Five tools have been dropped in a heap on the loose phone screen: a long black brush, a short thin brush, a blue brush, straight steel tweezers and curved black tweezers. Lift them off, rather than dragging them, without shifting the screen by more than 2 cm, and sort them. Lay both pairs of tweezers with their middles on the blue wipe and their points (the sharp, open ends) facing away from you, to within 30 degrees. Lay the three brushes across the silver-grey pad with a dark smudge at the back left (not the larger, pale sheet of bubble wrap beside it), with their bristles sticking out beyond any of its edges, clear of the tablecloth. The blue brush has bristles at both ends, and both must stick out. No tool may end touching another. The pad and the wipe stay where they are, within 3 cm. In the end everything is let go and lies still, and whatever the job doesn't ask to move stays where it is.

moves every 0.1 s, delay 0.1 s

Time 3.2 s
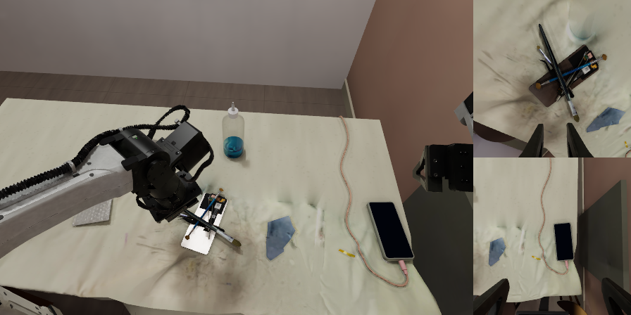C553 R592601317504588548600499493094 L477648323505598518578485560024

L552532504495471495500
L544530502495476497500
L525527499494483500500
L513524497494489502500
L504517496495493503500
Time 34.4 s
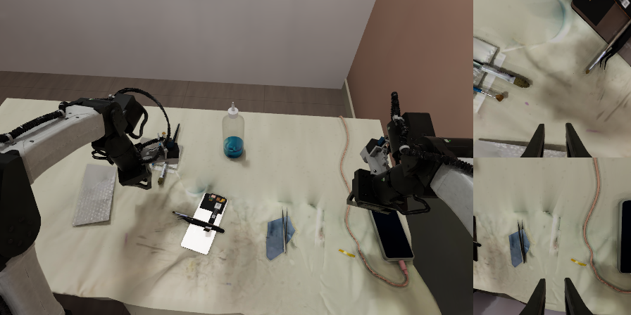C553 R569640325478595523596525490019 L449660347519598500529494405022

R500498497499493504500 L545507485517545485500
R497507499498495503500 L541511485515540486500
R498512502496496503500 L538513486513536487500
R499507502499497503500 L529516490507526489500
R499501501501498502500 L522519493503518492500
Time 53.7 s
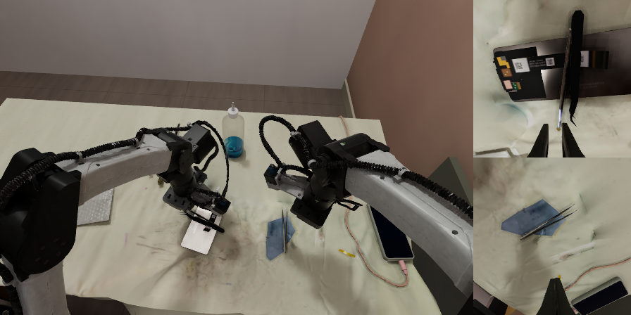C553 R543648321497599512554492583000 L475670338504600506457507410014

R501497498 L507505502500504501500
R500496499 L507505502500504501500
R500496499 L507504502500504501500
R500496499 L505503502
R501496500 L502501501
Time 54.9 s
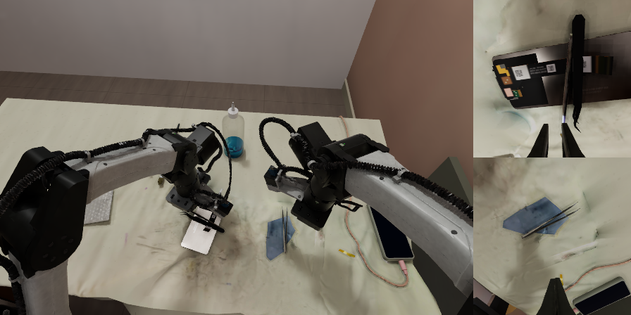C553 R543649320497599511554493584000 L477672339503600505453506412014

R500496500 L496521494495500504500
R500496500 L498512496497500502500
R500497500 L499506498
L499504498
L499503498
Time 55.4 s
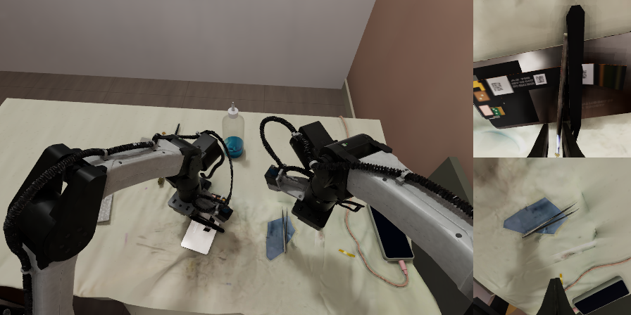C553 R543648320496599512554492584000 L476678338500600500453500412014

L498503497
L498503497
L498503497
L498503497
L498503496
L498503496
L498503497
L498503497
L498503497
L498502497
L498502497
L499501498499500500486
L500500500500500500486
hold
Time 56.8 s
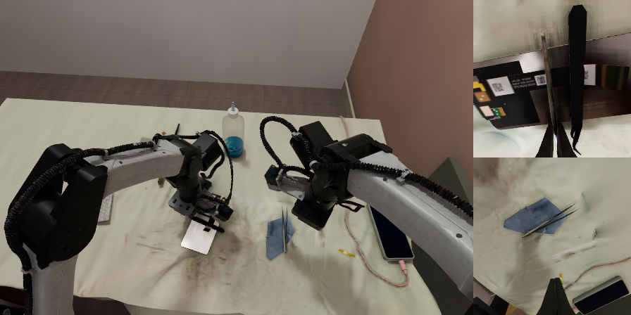C553 R543648320496599512554492584000 L476678338500600500453500412004

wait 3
L501491501502500498497
L502482503504500497497
L503463509509497493497
L503444514513495490497
L493441525513482489497
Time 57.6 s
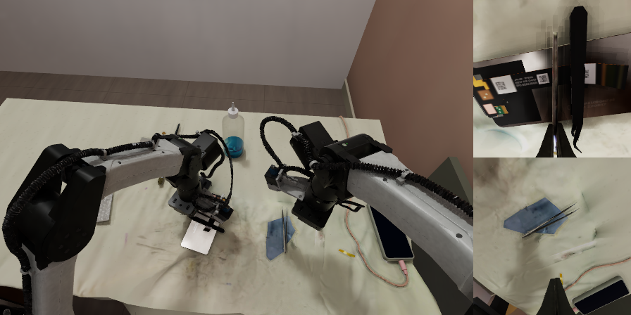C553 R543648320496599512554492584000 L476676338501600502453503412004

L483450533510471489497
L470470538503460492497
L463484537498455493497
L463490533495454494497
L465499529493454494497
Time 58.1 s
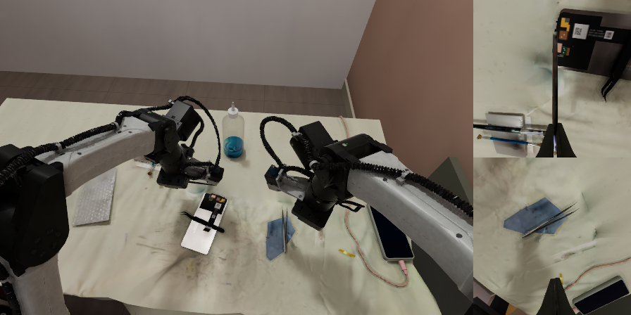C553 R543648320496599512554492584000 L469662353508598517487518402004

L465502526492453495497
L466501526492453494497
L466499528493452494497
L465499528493452494497
L465500527493452494497
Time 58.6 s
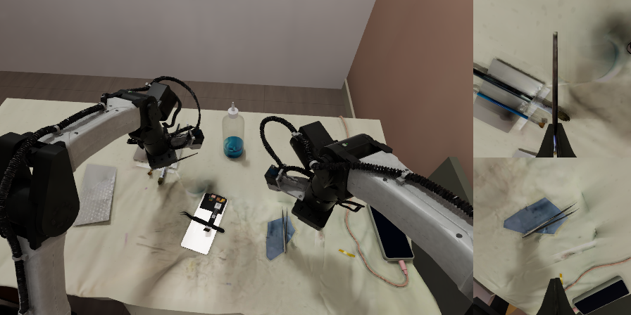C553 R543648320496599512554492584000 L456662367504599516541513410004

L465501525493452494497
L465500524493452494497
L465500524493452494497
L465502523493452494497
L465505521493452494497
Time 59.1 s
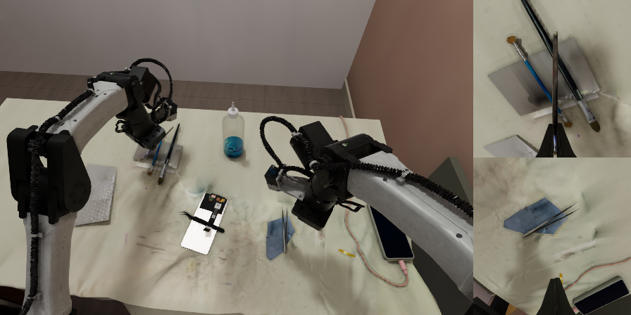C553 R543648320496599512554492584000 L442662382502599515583507445004

L470516512490458496497
L475526504488465497497
L484531493488476498497
L490531485489484499497
L493521484490490499497
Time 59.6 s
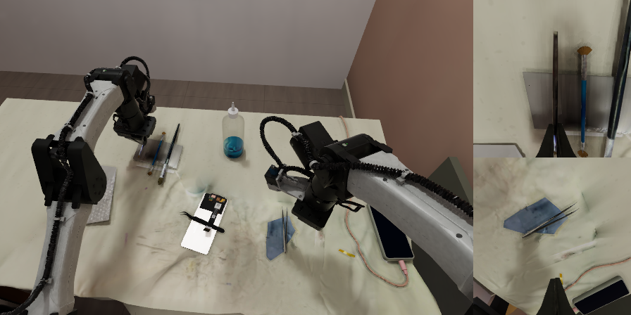C553 R543648320496599512554492584000 L433670389500600509598502482004

L495515491491493499497
L495506497495495499497
L495505493495495499497
L494504484492496500497
L494500488494496499497
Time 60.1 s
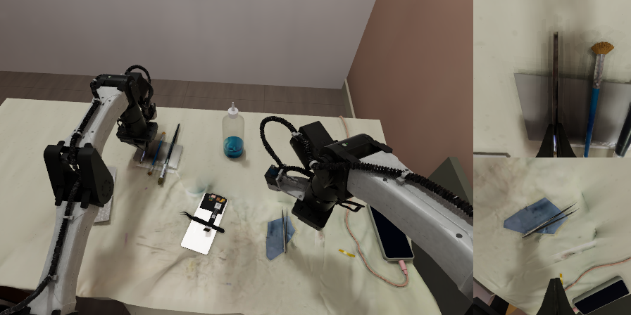C553 R543648320496599512554492584000 L433676389499600504599501485004

L495495491496496499497
L495496493497496499497
L495500493497496499497
L495502493497496499497
L495501494497496499497
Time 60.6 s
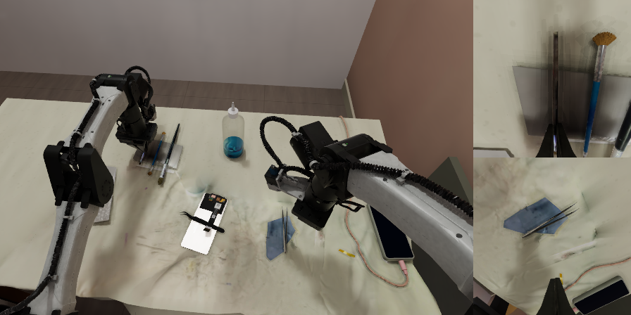C553 R543648320496599512554492584000 L433676387499600502599501485004

L495495498499496499497
L496494498499496499497
L495496498499496499497
L495501494497496499497
L495504492496496499497
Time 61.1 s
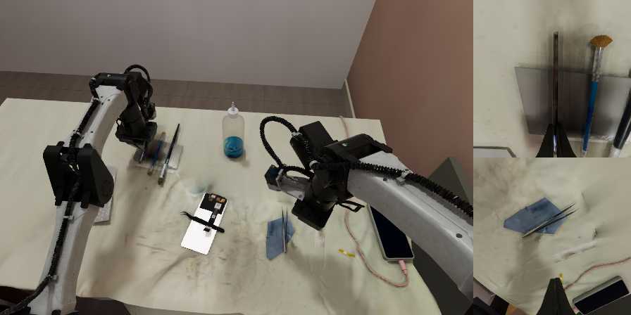C553 R543648320496599512554492584000 L433674388499600504599501485004

L495504493496496499497
L495503494497496499497
L495498498499496499497
L495498498499496499497
L495497498499496499497
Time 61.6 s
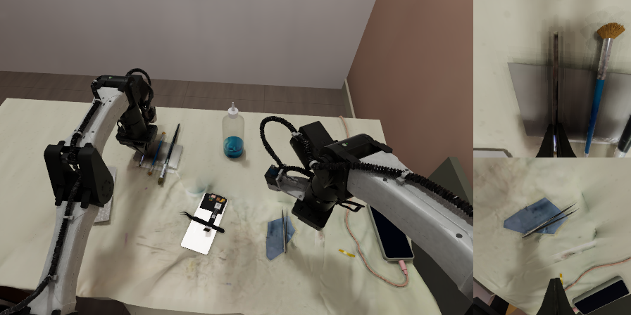C553 R543648320496599512554492584000 L433676387499600500599501485004

L496496498499496499497
L496496499500496499497
L495498498499496499497
L495500496498496499497
L495500496498496499497
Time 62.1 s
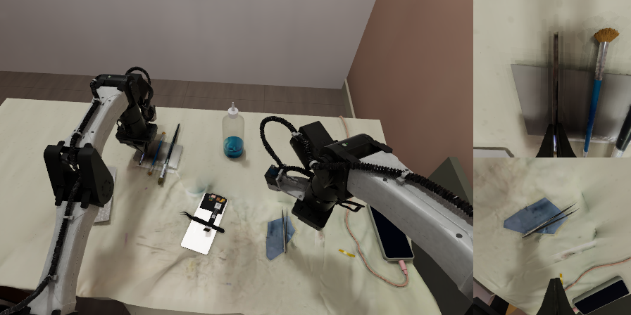C553 R543648320496599512554492584000 L433675387499600502599501485004

L495500496498496499497
L495500496498496499497
R491502502500499500526 L496492497500496499515
R482504504500498500526 L496484499502496498515
R465507508500498501517 L496464503507497498512
R450510513500497501500 L496447507511498497500
R436514517500498502500 L487431498513498498500
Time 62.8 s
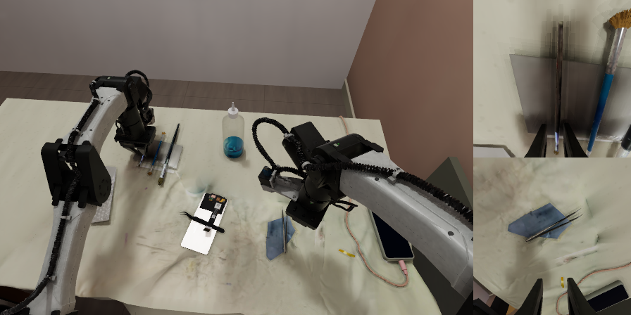C553 R538648320496599511551492586025 L432675385499600499599501487017

R430516519500499503500 L478423488512498498500
R426516520501500503500 L469427477509499498500
R424516520501500504500 L465436478508500499500
R424517520501500504500 L470455478505502499500
R425518519500500504500 L476467478502503499500
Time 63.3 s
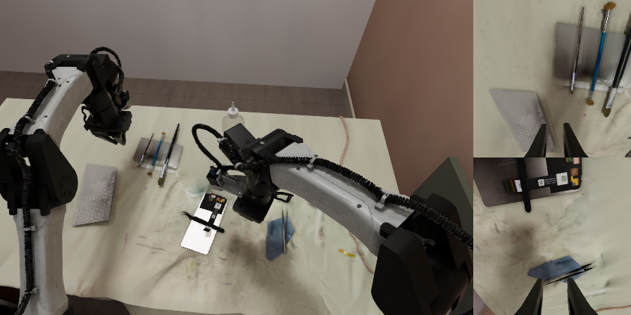C553 R510653326493599510544494590025 L422653377499600506600501492018

R428519516499500503500 L484474481501504499500
R431521512498500502500 L488475483502504499500
R447526505495500499500 L494487487499503499500
R460531499493500496500 L498498491497502499500
R482535493492501493500 L500506495496502499500
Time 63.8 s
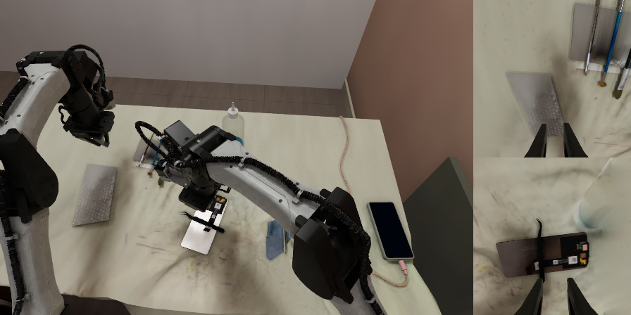C553 R480658334484598514540493591025 L415648372499600505600502491018

R496536490491502492500 L501512495495502499500
R505532487492502492500 L501511496495502499500
R503526491494502494500 L501510496495502499500
R501520493495502496500 L501507496496502499500
R501518493496502496500 L501504496497502499500
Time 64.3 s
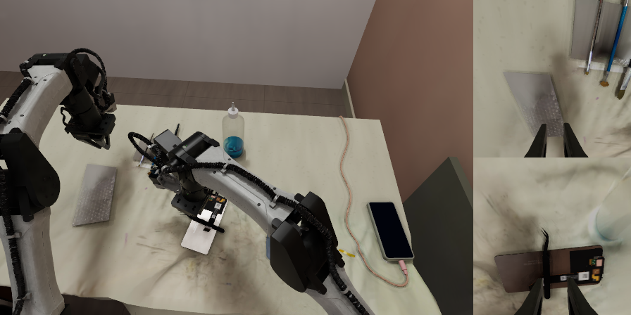C553 R478666334489599509540496592025 L415651371499600502600501491018

R500516494496502497500 L501501497
R500514494497502497500 L501501497
R500514494497502497500 L501501497
R500514494497502497500 L501501497
R500514494497502497500 L501501497
R500514494497502497500 L501501497
R500513495497501497500 L501501497
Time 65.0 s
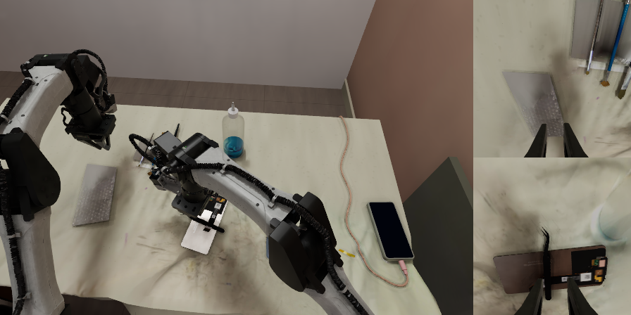C553 R478667333491599507541497591025 L415651371499600502600501491018

R500509496498501498500 L501501497
R499503498 L501501498
hold
hold
L500498501
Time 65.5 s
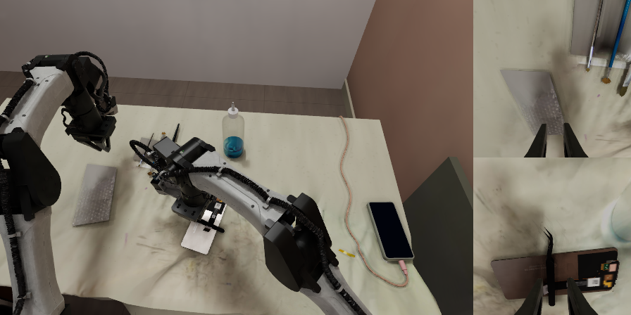C553 R478670332493600505542498591025 L415652370499600499599501489018

R499498500 L501498501
L501498501
hold
hold
hold
